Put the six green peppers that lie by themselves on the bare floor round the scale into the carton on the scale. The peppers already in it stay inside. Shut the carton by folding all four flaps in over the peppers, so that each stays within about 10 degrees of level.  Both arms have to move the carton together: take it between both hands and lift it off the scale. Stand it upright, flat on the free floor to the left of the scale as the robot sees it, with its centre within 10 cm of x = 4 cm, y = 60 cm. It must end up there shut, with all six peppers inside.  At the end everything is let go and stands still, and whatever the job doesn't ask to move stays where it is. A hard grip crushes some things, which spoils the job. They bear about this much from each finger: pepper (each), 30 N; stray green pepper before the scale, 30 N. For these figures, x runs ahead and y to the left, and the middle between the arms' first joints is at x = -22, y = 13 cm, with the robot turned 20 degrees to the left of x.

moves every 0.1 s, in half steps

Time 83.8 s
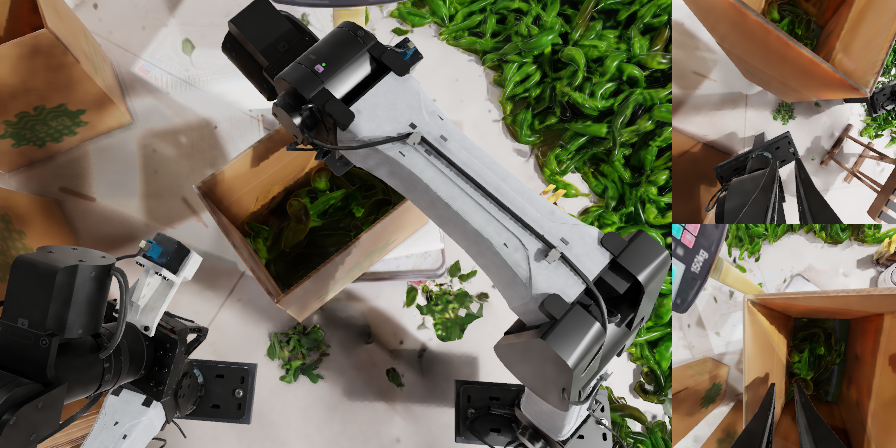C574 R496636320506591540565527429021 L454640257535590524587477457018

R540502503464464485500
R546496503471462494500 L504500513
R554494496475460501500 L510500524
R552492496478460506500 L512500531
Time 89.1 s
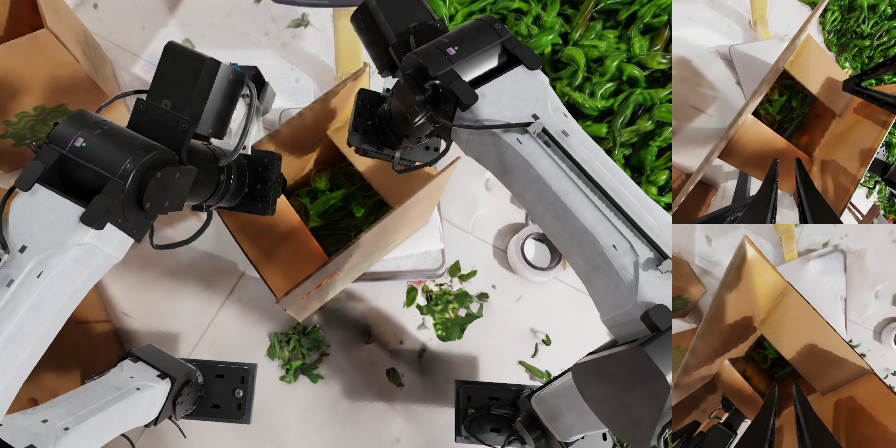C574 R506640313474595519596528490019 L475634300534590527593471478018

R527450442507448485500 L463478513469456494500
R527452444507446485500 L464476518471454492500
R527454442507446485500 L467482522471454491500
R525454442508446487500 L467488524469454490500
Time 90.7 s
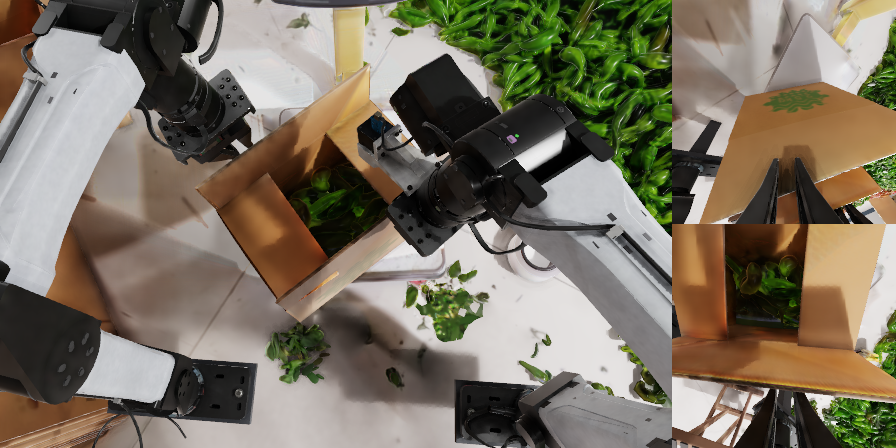C574 R515641290478597508573511567019 L464640313526597504582476553018

R443508563504498503500 L541512434498494498500
R441522566 L542532429494494499500
R443532563 L539542434492494500500
R459526545 L520536457494492501500
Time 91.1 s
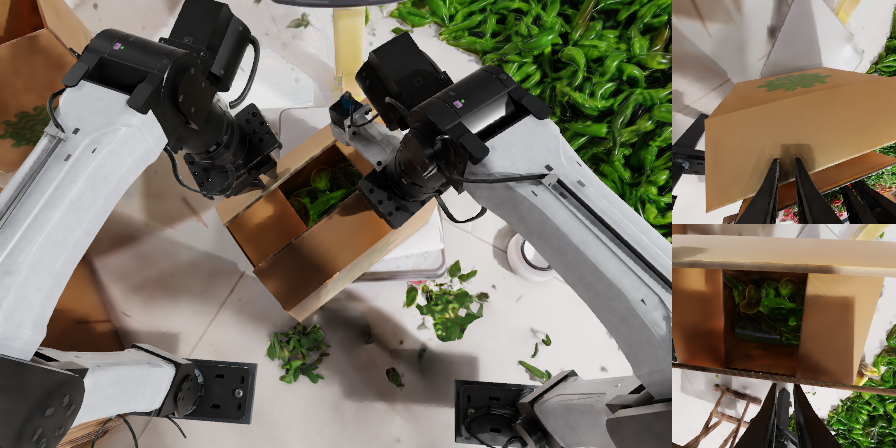C574 R508646298478597508572511568019 L472643304527596503582475552018

R467524536 L512538470496492501500
R472522531 L509536475496494499500
R472526529 L509538473
R475526526 L506532477
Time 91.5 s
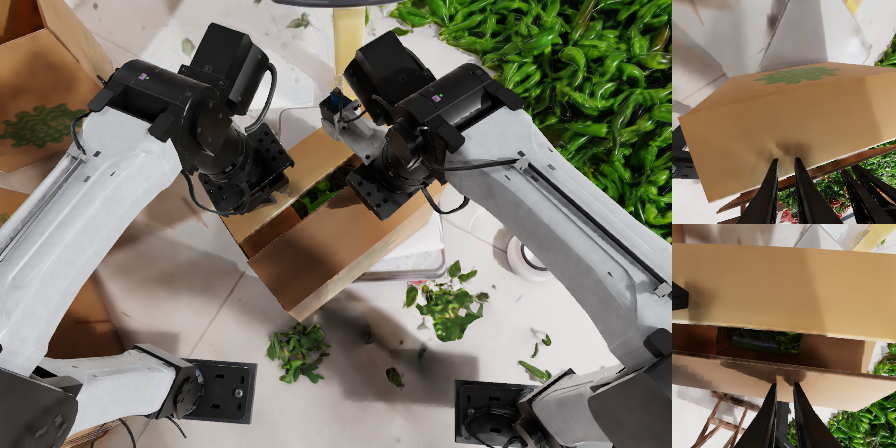C574 R506649302477597509572511569019 L474648301528596504580475554018

R480526521 L502528480
R485526515 L499526482
R488526512 L497526481
R488532508 L497526481
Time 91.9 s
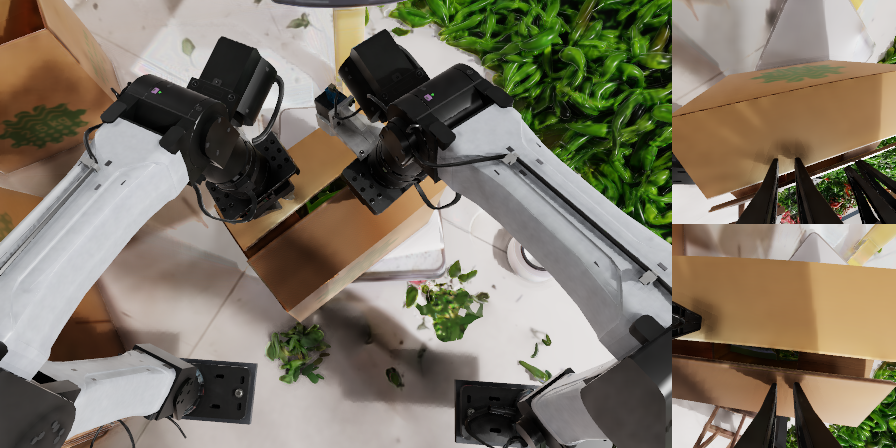C574 R504650304475596511572511569019 L475651300528596504580474554018

R491536504 L495526481
R491536502 L495524481
R494530501 L493520482
R494524501 L493514484
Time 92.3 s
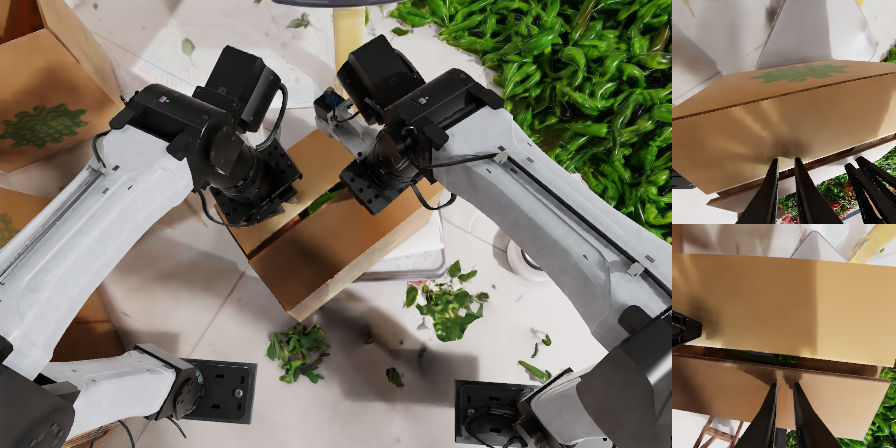C574 R503653305475596511572511569019 L476653300529596504580474554018

R494520499 L493512484495498503500
R496520499 L491510482495498503500
R496520497494502497500 L491512482495498505500
R496520497494502497500 L489512482493498505500
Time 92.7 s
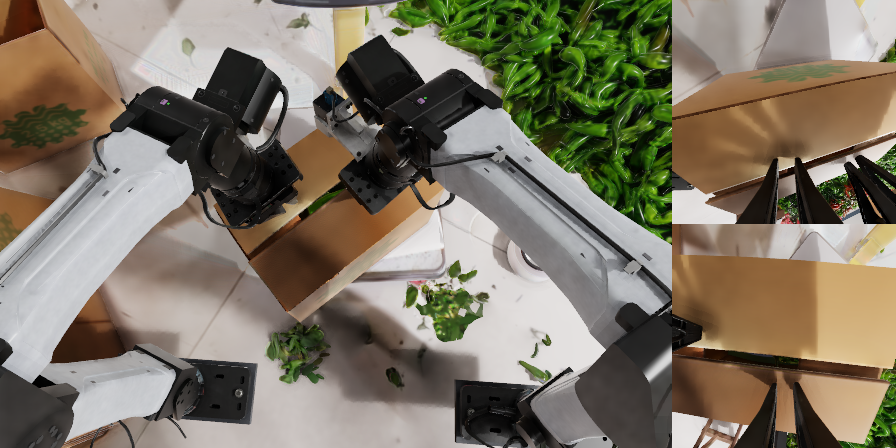C574 R503653305475596511572511569019 L476653300529596505580473554018

R497516495 L491510484493500505500
R499512496 L490508486493500503500
R499512496 L492508486493500503500
R499512496 L492508486493500503500
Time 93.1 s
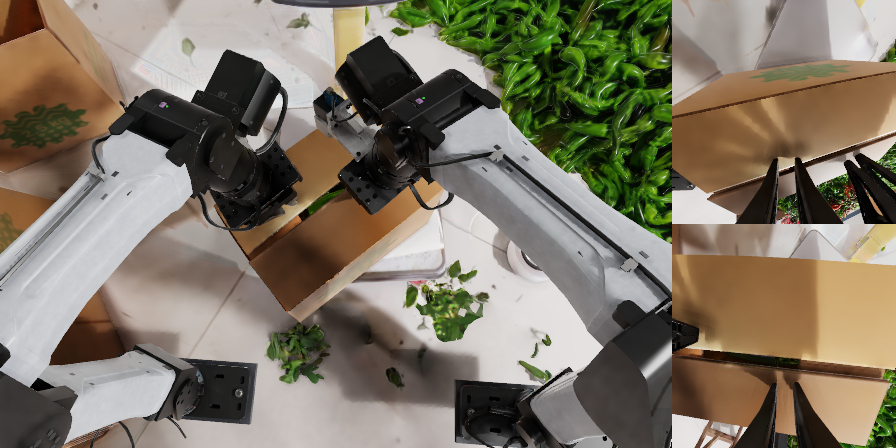C574 R503654305475596511572511568019 L476654299529596505579473554018

R499512496 L492508488493500503500
R499512496 L492508488493500503500
R499512496 L494508489493500503500
R499512496 L494508489493500503500
R499490496 L494486489493500503500
R499468496 L494462489495500503500
R518450501499492506500 L483448491491492502500
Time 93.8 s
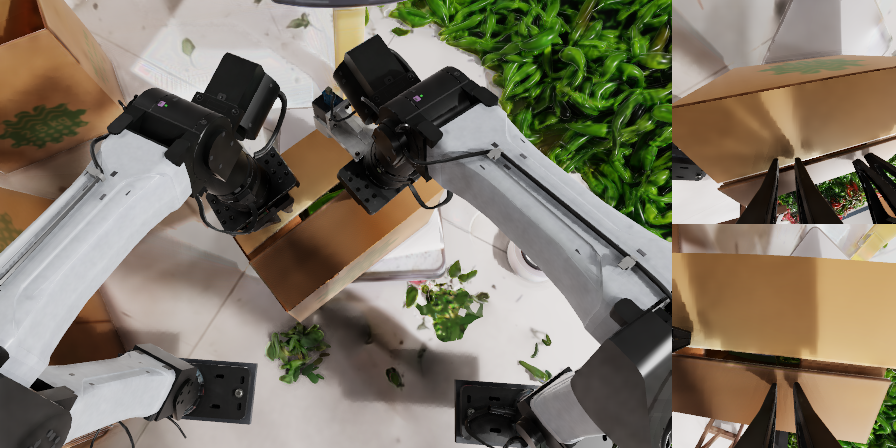C574 R503653305476597509572511568019 L474653296526597500580479556018

R539434509504484513500 L480434510494484497500
R561444510508474524509 L471448523495474493510
R577448513512468531509 L463468526494466491510
R572462505518460536521 L461486523490464490521
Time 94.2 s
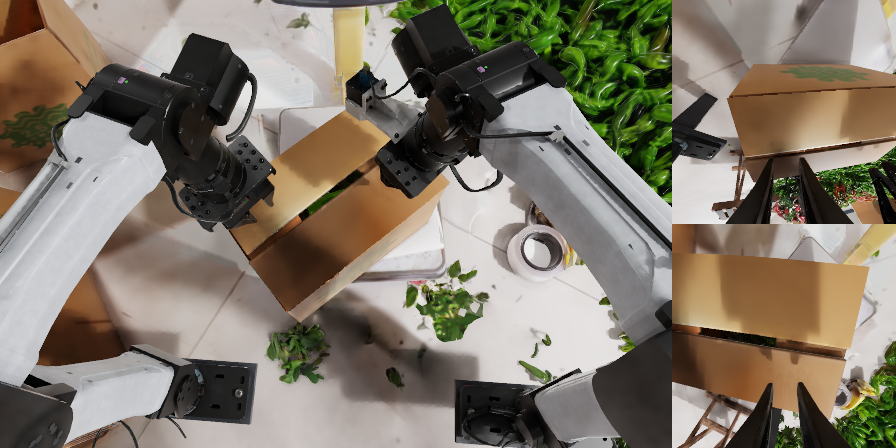C574 R514648308467594509567517572031 L467648295525597496572484567031

R563478500521454539516 L465492526490464488516
R551494497523450541524 L466498528490464488523
R545496498526450544516 L466502530490464490516
R537500499530452544524 L468508531490464490524
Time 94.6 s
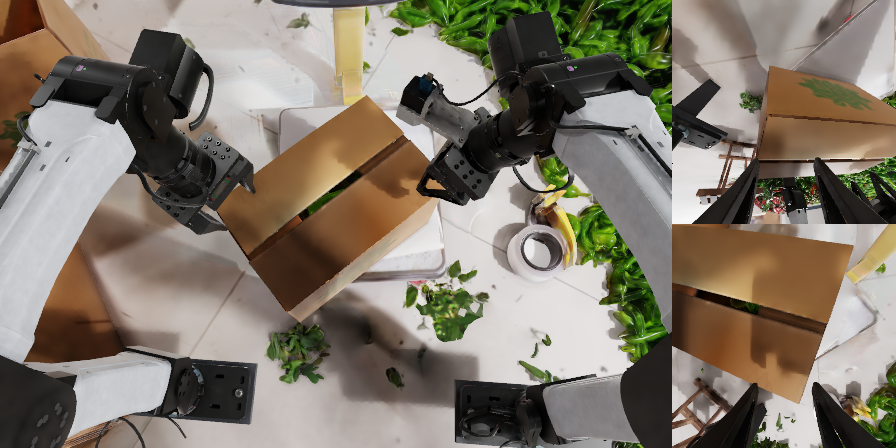C574 R526652309451587506551523583062 L459649296528596492558490581061

R531502496532454547516 L466512528490464490516
R523514494534456547514 L469518525488464490515
R520524494534458547507 L471524523487464492507
R511544494532460549500 L477532516487464493500
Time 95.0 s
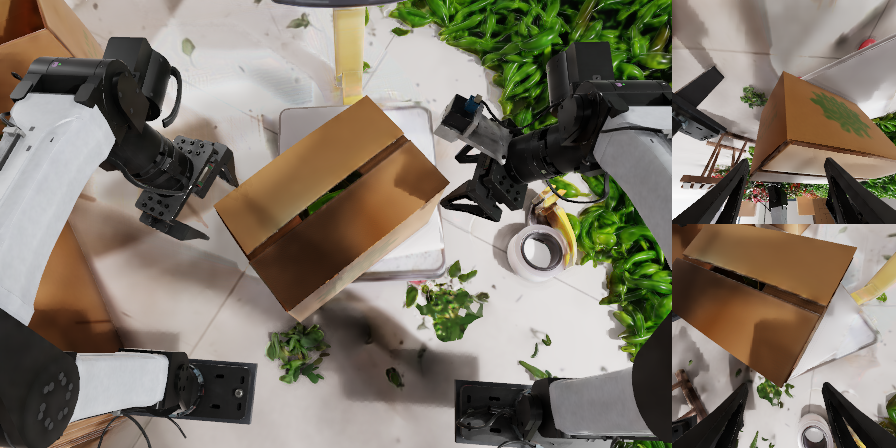C574 R533657308434575506532521592080 L452653296531594487541499591079

R507552495532462549500 L479538512487464493500
R502558498533466549500 L484548509489464494500
R500558502537470550500 L488554510491462494500
R495532503531478538500 L495540515497472495500
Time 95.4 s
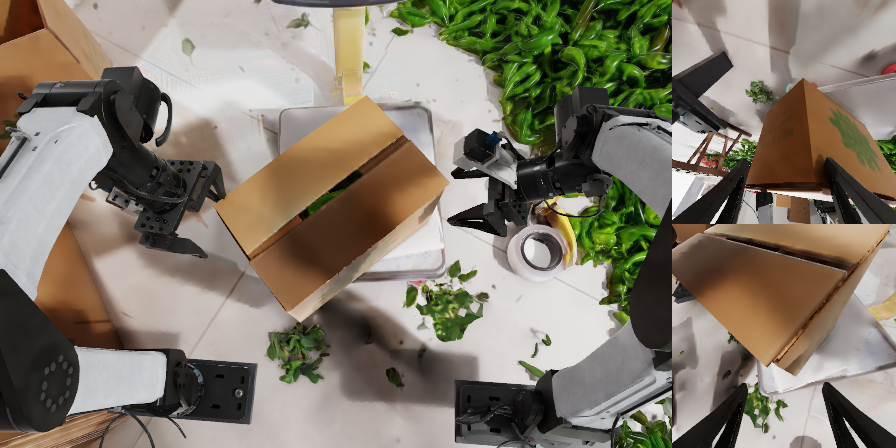C574 R535671307419559501515518597080 L449661292534592481525511596079

R485530503530484534500 L506542522499476496500
R481526505529488532500 L514542525501480496500
R480534500523490531500 L518548522501480496500
R484528499516492525500 L516536523503484496500
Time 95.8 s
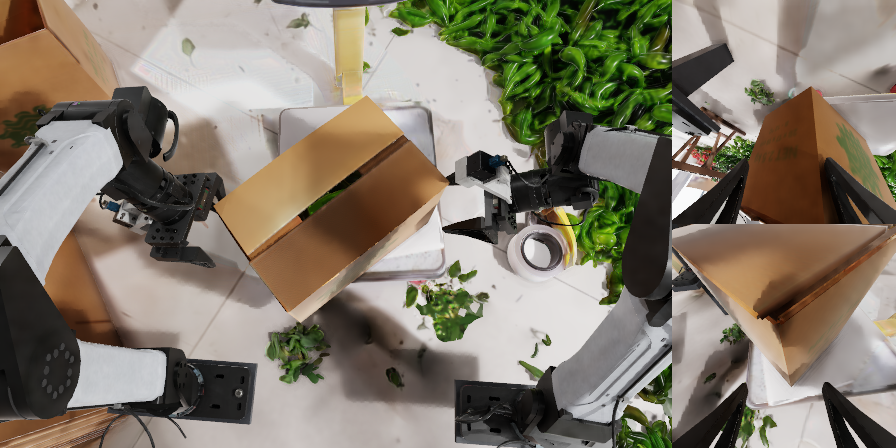C574 R534679307413549501506509599080 L449668290535592479516516597079

R484490507516496521500 L521506539514490492500
R483456513517498517500 L527482552523496488500
R481440513515498517488 L530468559529500487488
R479432512513498515488 L531456565535500486488
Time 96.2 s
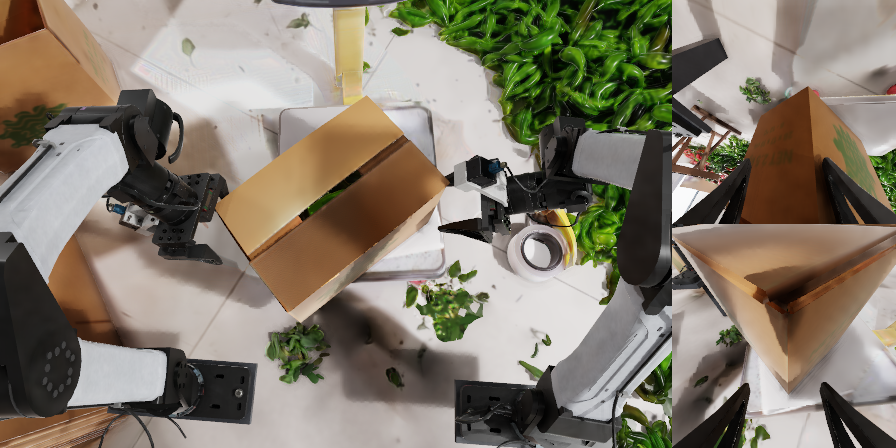C574 R532679307411545502504504600072 L451669292536592483514513598072

R484436511512498514493 L528458558531500488493
R488446510508500512500 L523462549527500489500
R493458507504500511500 L518474542520500492500
R495462503502500509500 L515478539518500491500
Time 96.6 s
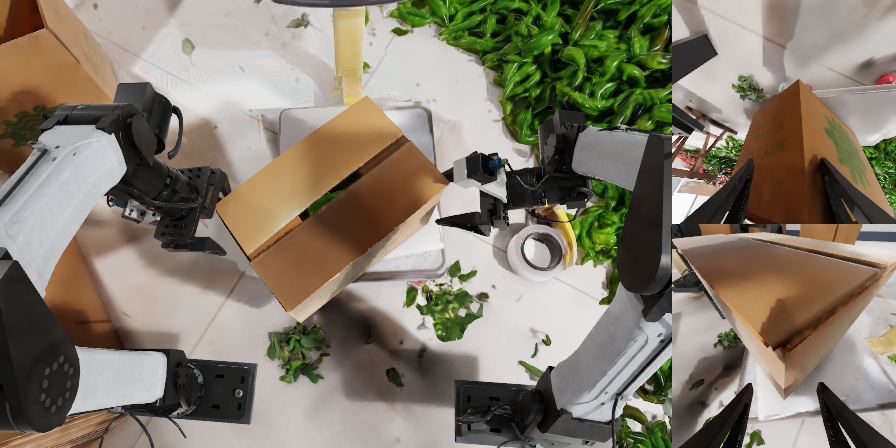C574 R531676308410543503503501600069 L452667294538592487515508599068

R495464503502500509500 L515478539518500491500
R495464503502500509500 L515478539518500491500
R495468503503500507500 L511480537517500495500
R498478502 L505486525513500496500
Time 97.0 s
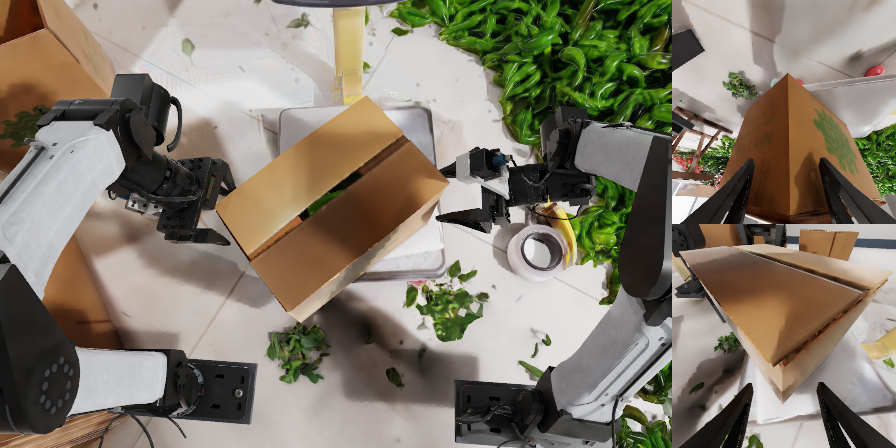C574 R530672309409540503503499600069 L454665297541591492515502599068

R498488500 L502494513506500499500
L499500506
hold
hold
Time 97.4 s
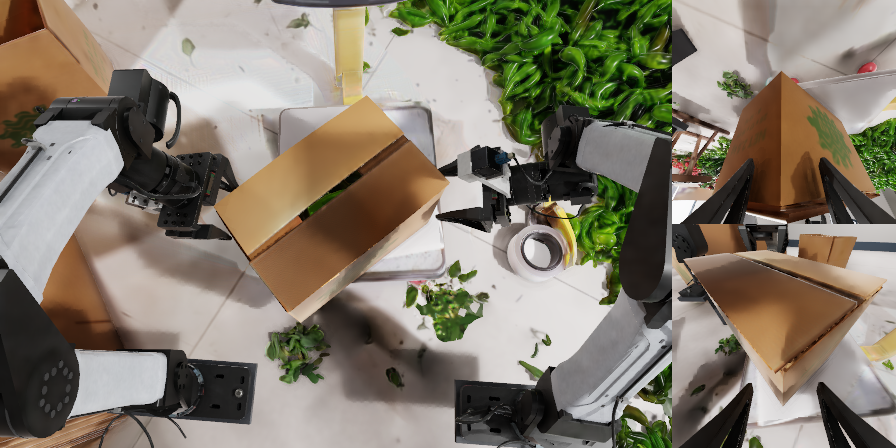C574 R530671309408539503503500600069 L454664299542591494515499599068

hold
L496502497
hold
R487508502 L509524498
R475514501 L519548495
R467518502 L522556492
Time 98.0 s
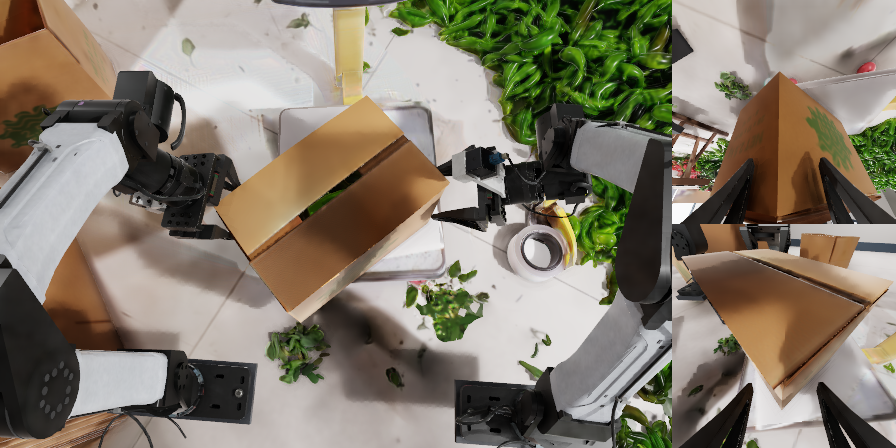C574 R528672309408540502502499600069 L456667299541591494516499599068

R467520500 L522558492
R474510499497504504500 L529530508502498490500
R475500493495502507500 L539510518508500481500
R478498490492500509500 L539502518508500481500
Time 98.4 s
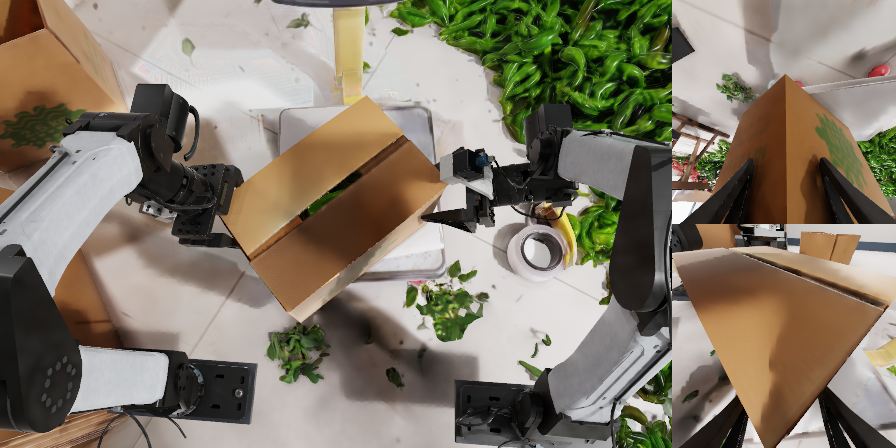C574 R525673309408540503503499600069 L456670297540591492515501599068

R476496485492496511500 L546498517509502475500
R473494479492494511500 L555494521509502471500
R470494478492494513495 L561490524512502468495
R466492475489494514495 L567488525513504464495
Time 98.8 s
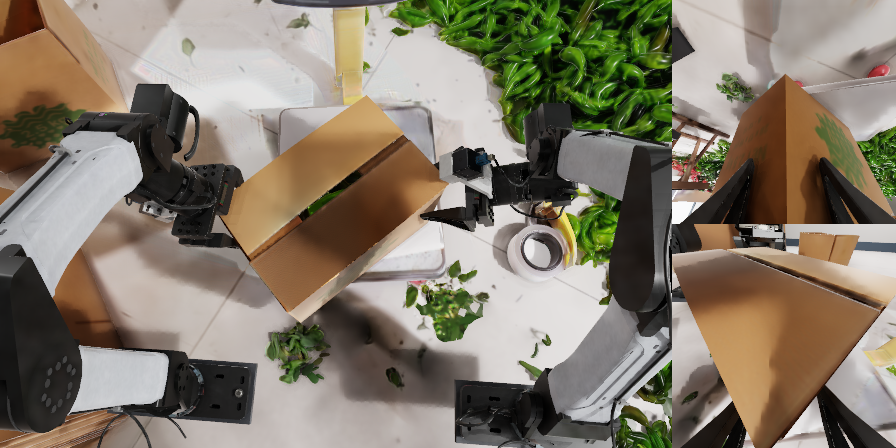C574 R525673309408540504503499600067 L456670297540591492515501599068

R466492473489494514494 L567488525513504464495
R466492473489494514494 L565488524513504464507
R467488467491498515495 L566486529511508463500
R468486463491502517507 L567486531511512463500
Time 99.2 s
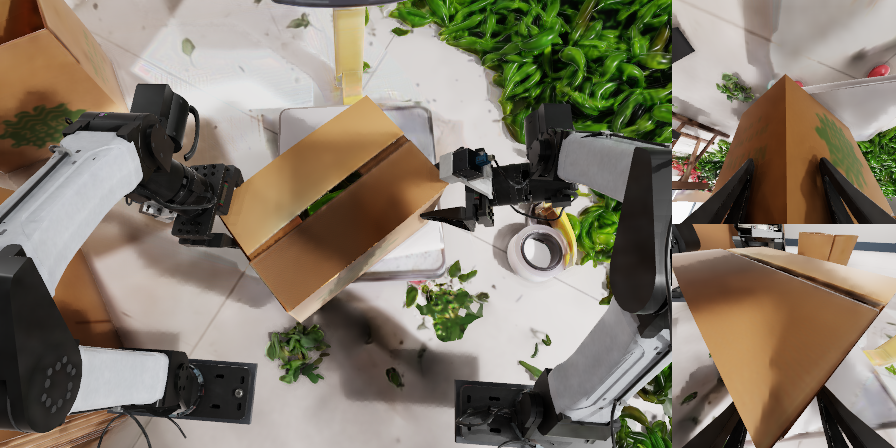C574 R525673309408540505505498600066 L456670297540591492516502599068

R469484460493506517500 L567486535511518463500
R470482456492506519500 L568486537509522463500
R467480457492506521500 L568484539511522463500
R466480463492500521500 L566484537513516464500
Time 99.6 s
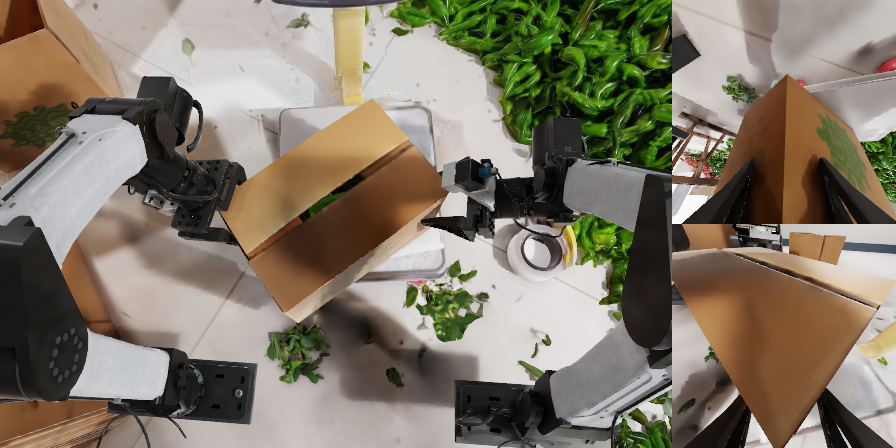C574 R525673307409540513513497599065 L457671298540591486522505597067

R465482471492494519500 L567484535515510464500
R464482473492492521500 L567482533515508462500
R464482473492490519500 L567482533515508464500
R464482473492490519500 L567482533515508464500
R464482473492490519500 L567482533515508462500
R464482473492490519500 L567482533515506462500
R464480473492490519500 L567482533515506464500
R462478475494490521506 L567482533515506462506
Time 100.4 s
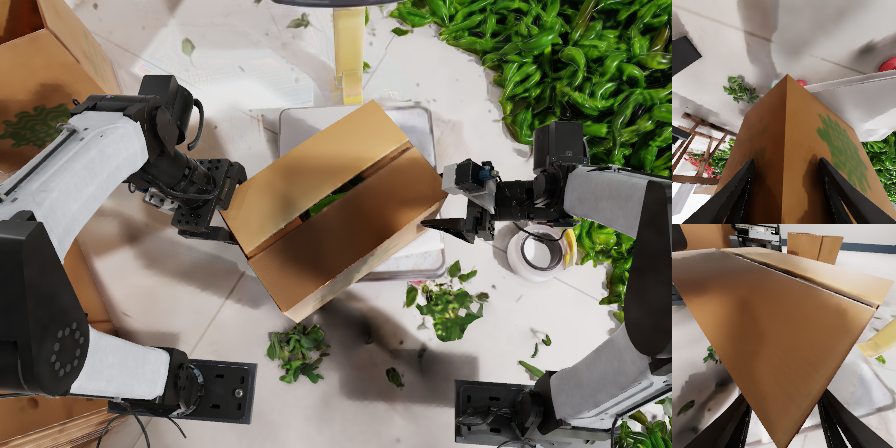C574 R525673306409540514514497599065 L457671298540591485523505597067

R462474475494490523500 L569480533515506462500
R462468476497490526500 L571476534518506461500
R459460478499488528500 L573472536518506459500
R457452480500488533500 L575470536518506457500
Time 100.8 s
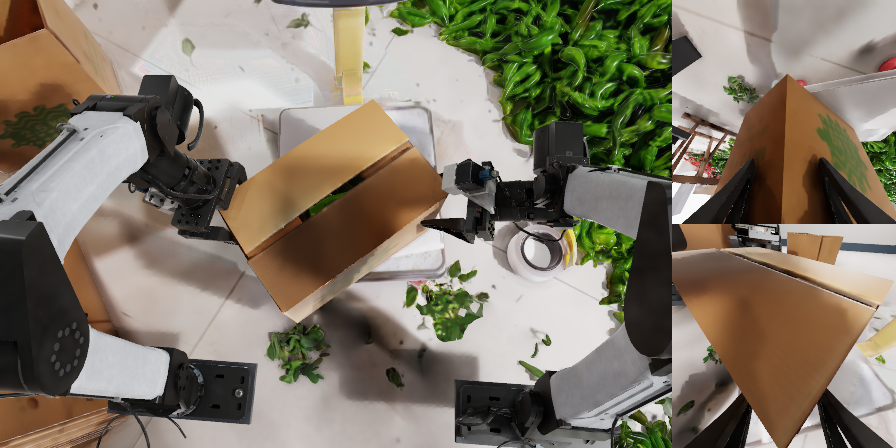C574 R525673306409540514514497599064 L457671298540591485523505597067

R457444482502486535500 L576466537518506457500
R457438482503486537500 L576462537519506455500
R454432483505486540500 L578460537519506453500
R452426483506484542500 L578456537519506453500
R451420481506484542500 L577450535519506453500
R449416480508484542500 L575446534519506453500
R447412478508484544500 L571442534519506453500
R446408475508484544500 L569438533519506453500
R442408471506482544500 L566434527517506454500
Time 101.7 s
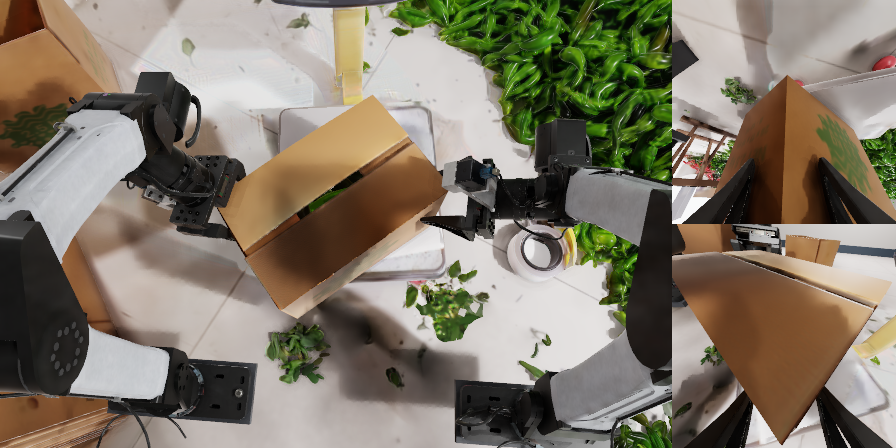C574 R525670307409539516515495599064 L456670300540591488525503597067

R439406468506480544500 L563428520515504454500
R438404464506478544500 L562424516512504456500
R434402461506478544500 L559420511511504455500
R434400461508476544500 L557416509511502455500
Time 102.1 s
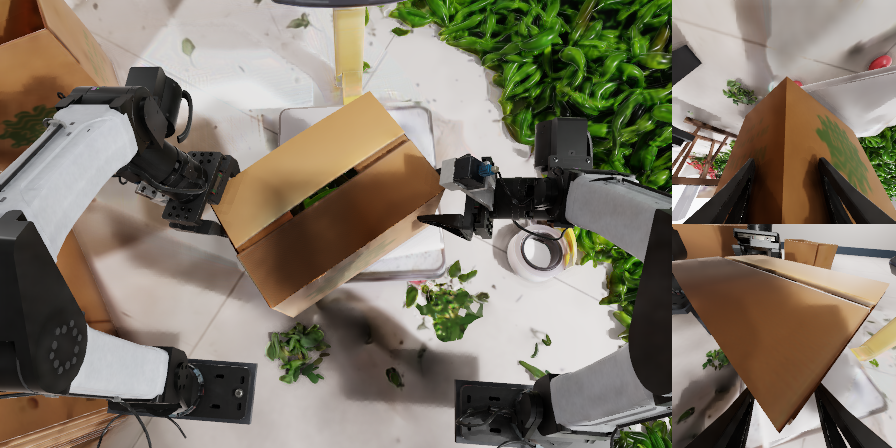C574 R523667306409539517516496599064 L454668300540591487526502596066

R438408464508476544500 L561422510511502455500
R443418467510476543500 L568428509511500455500
R447424466508476542500 L571436511511502455500
R449426466508476542500 L573438510511500455500
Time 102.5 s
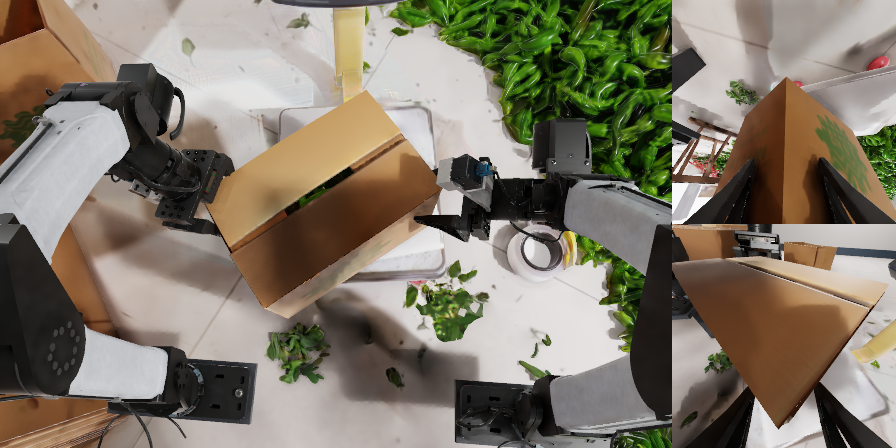C574 R522666306409538517517497598063 L453667300540591487527502596066

R449424468510474543500 L575438510511500455500
R449424470511474541500 L575438512511500455500
R449424470511474541500 L575438512511500455500
R449424470511474541500 L575438512511500455500
R441414467512474543500 L568428509511500455500
R436404463514472543500 L558420505509500455500
R425396457516472544500 L549412499508500457500
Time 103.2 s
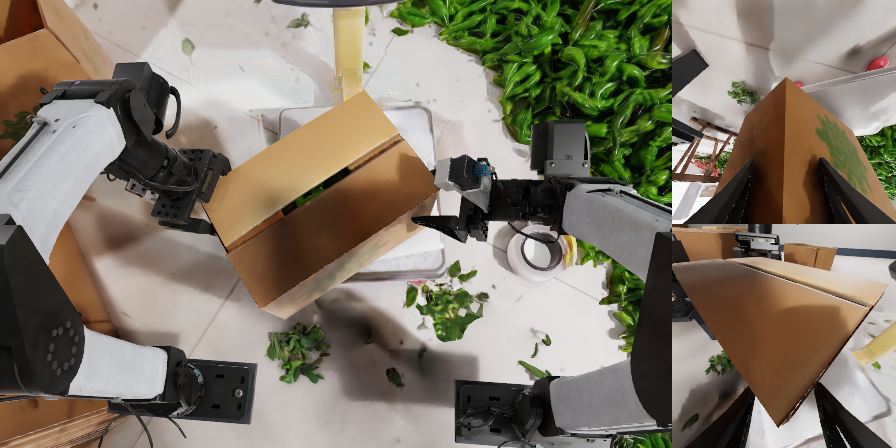C574 R521664305409537517517497598063 L451665300540591487527502596066

R419392454518470544500 L542410496508500457500
R410392450520466543500 L531410488506498456500
R401394451522464543500 L524414482504494458500
R392402455526460544506 L513422476504490458500
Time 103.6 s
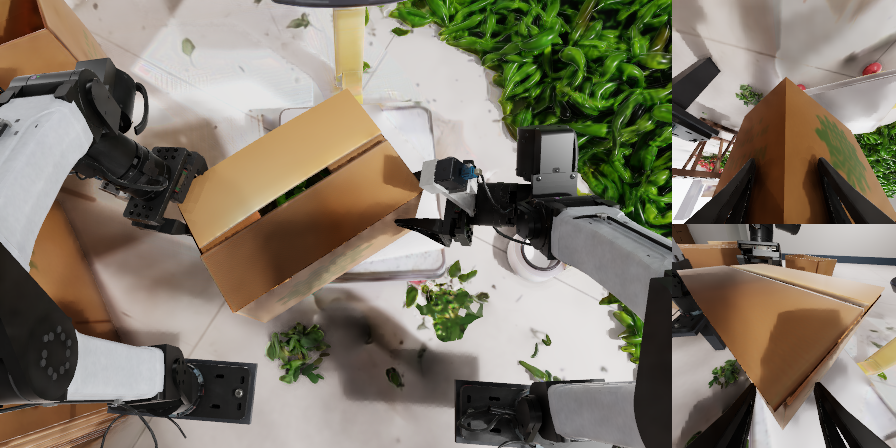C574 R514660302407533517518499598062 L444660298539591487527502596065

R386408458529458542500 L508428471504486458506
R381412471531450542500 L506436467504478456500
R380418479532446545500 L507442465504474456500
R382426490533442543506 L515448464502470456506
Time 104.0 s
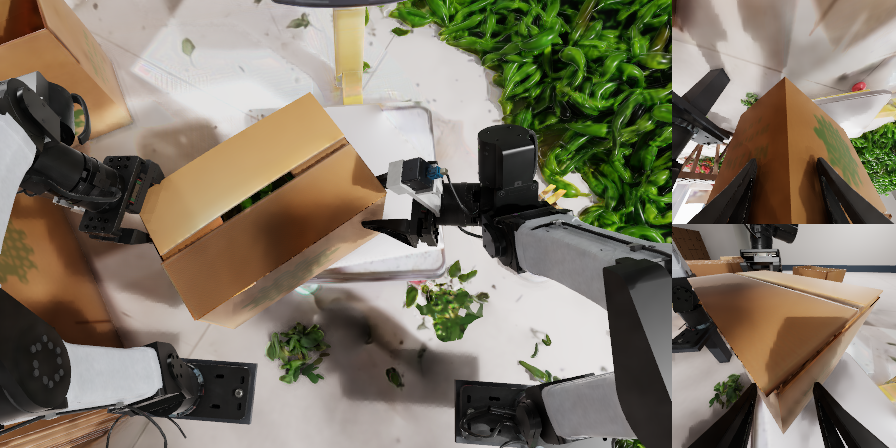C574 R501660302404526511512502599061 L431658294538592494518499598062

R381420494534438545500 L519454463500470455500
R384406498539438544500 L524456468499472453500
R385402497539438544500 L529456475501474451500
R385402493537440542500 L532456482501476451500
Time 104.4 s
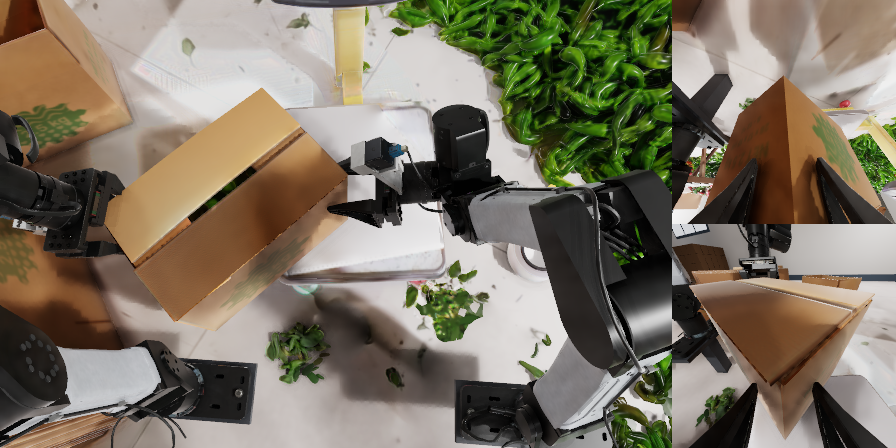C574 R488660309402518500500503600059 L420658291538592501503498600062

R384408488535442539500 L532456490501480451500
R383412484536446537506 L533458500501484451500
R382414480534450535500 L531458508501488451506
R380416477534452535500 L530458512501488451500
